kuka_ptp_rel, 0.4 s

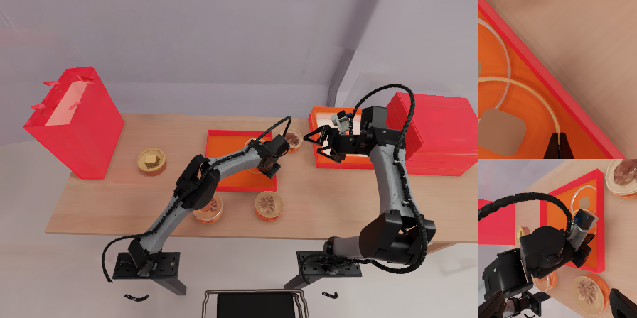R joints -10 77 77 -61 -48 14, 313 -241 269, 45 67 -59, 0 -66 -75, 92. L joints -52 142 121 -46 -10 -6, 374 -122 25, 37 -19 -91, -67 -73 -12, 3. Camera -177 27 909, 56 -3 -83, -1 -100 3

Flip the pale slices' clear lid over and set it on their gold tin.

R: GRIP(92.9)
L: PTP_REL {A1 1.48, A2 -4.31, A3 1.08, A4 -5.36, A5 1.32, A6 0.61}
L: GRIP(0.0)
